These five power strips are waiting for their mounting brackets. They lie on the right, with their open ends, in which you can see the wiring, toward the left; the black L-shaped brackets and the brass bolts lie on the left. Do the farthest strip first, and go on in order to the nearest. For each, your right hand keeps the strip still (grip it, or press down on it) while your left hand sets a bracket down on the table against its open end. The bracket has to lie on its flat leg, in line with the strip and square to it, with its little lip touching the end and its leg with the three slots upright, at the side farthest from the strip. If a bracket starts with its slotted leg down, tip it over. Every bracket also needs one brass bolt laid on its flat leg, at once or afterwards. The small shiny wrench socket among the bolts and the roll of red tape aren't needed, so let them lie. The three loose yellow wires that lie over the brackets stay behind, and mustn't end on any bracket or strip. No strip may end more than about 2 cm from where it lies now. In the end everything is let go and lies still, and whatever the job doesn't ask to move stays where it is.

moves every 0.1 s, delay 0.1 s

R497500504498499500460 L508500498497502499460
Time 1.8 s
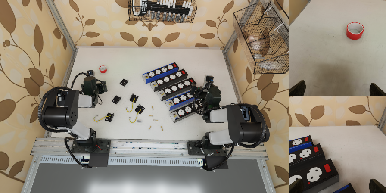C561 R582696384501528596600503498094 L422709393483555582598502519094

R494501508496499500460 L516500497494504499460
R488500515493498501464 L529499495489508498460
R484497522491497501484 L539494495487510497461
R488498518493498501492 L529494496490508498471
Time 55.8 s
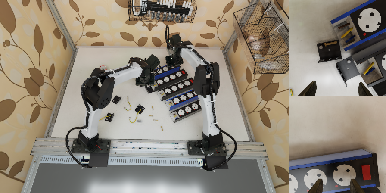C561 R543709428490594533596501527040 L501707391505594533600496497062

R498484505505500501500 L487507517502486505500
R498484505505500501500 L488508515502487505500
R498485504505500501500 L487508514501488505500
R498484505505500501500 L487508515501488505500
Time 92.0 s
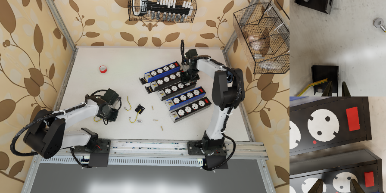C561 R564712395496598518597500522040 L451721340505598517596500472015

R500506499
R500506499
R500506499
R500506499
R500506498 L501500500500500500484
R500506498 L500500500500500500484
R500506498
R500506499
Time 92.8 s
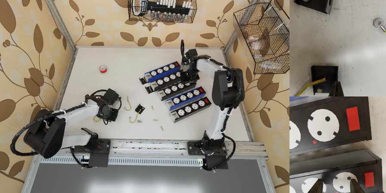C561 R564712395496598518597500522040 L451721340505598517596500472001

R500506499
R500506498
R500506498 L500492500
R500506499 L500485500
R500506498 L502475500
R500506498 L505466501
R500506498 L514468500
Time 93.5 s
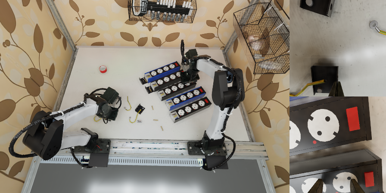C561 R564712395496598518597500522040 L452717341505598517596500472001

R500506498 L521474497
R500506498 L526483496498502501499
R500506498 L526489498497503502499
R500506498 L521493502498506502499
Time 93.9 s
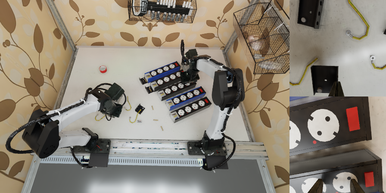C561 R564712395496598518597500522040 L459709341507598518595499468001

R500506498 L519495505499510501499
R500506498 L516496507500516501499
R500506499 L518497508500522500499
R500506498 L522496510501527499499
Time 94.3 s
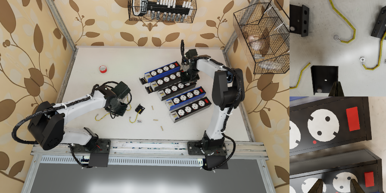C561 R564712395496598518597500522040 L464708343506599515591501459001

R500506498 L524496510501530498499
R500506498 L526496511501531498499
R500506498 L526496510501532498499
R500506498 L526497510500532498499
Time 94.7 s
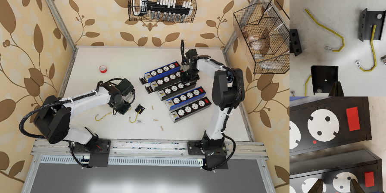C561 R564712395496598518597500522040 L469708347508599514578502438001

R500506498 L526497510500533497499
R500506499 L527497510500533497499
R500506499 L526496509500532497499
R500506498 L526496509500532497499
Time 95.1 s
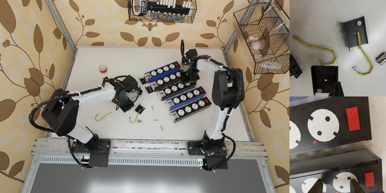C561 R564712395496598518597500522040 L475708350511599510557502418001

R500506498 L526496508500532497499
R500506498 L525497507500532497499
R500506498 L524498506499532498499
R500506499 L524498505499533498499
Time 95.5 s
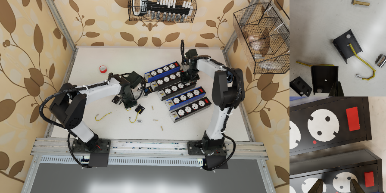C561 R564712395496598518597500522040 L481708354514599507532503405001

R500506499 L524498504498533498499
R500506499 L523498502498533498499
R500506498 L523498502498533499499
R500506498 L522498501497533499499
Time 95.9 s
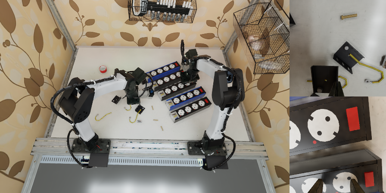C561 R564712395496598518597500522040 L488708359515599504504503400001

R500506499 L522498500497533499499
R500506498 L521498499497532499499
R500506498 L521498499496532499499
R500506498 L521499499496532499499
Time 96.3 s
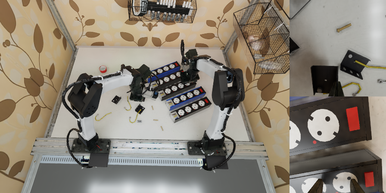C561 R564712395496598518597500522040 L494708362515599500475504403001

R500506498 L521499499496532499499
R500506498 L520499497496533499499
R500506498 L519499496495533500499
R500506498 L519499496495532500499
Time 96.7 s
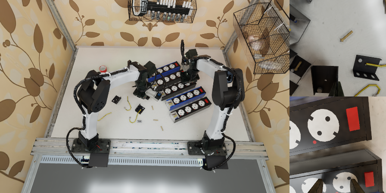C561 R564712395496598518597500522040 L499708366514599497452504412001

R500506498 L518500496495532500499
R500506498 L518500495495532500499
R500506498 L517500494494532500499
R500506499 L517504494494531501499
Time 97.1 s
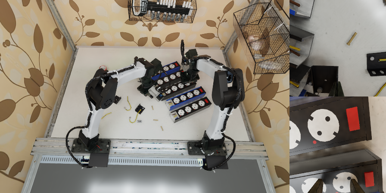C561 R564712395496598518597500522040 L507708371512599494426504432001

R500506498 L515508493494530501499
R500506499 L510516490493523501499
R500506498 L505519488493515501499
R500506498 L502519487494509501499
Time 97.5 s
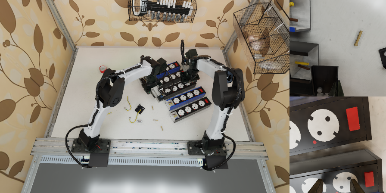C561 R564712395496598518597500522040 L511712373509599491412503452001

R500506499 L504516488495506500499
R500506498 L505514489495504499499
R500506498 L505514490495503499499
R500506499 L505515490495503500499
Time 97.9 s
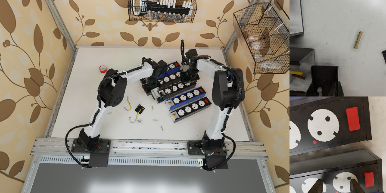C561 R564712395496598518597500522040 L512715373508599490410502456001

R500506499 L505514490495503500499
R500506498 L505514490495503500499
R500506499 L506512490495502499499
R500506498 L505508490496502499499
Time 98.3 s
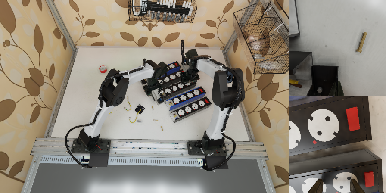C561 R564712395496598518597500522040 L512719373507599489410502457001

R500506498 L504505490496502499499
R500506498 L504504489495502499499
R500506498 L503504488495502500499
R500506498 L503504488495502500499
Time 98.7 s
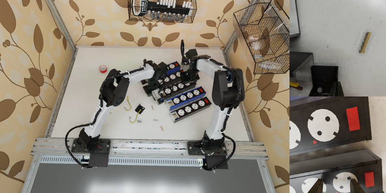C561 R564712395496598518597500522040 L513720373507599490410502457001

R500506498 L503504488495502500499
R500506498 L502503489495502500499
R500506499 L501502491496501499499
R500506499 L501502491496501499499
R500506498 L501501493497501500499
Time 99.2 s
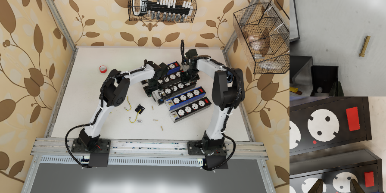C561 R564712395496598518597500522040 L513720372508599488410502457001

R500506498 L499501496
R500506498 L498501498
R500505499 L498501499
R500506499 L498500501
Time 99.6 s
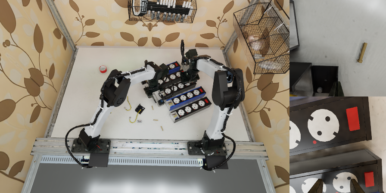C561 R564712395496598518597500522040 L514720370508599485409501458001

R500506498 L498500503
R500506498 L498500503
R500506498 L498500503
R500506498 L498500503
R500506499 L498500502
R500506498 L499500502
R500506498 L499500502
R500506498 L499499502
R500506498 L499499502
R500506498 L503499503501500499520
R500506499 L506499504502500497520
